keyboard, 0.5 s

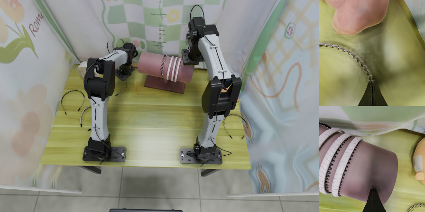R 159 676 585, -3 97 26, 99 0 14, 0. L -198 871 646, -23 95 19, 64 0 77, 3. Camera 885, 1 89 46, 100 -2 0

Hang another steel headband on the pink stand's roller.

L> a3 r54 s32 i6 e12 l13 x3
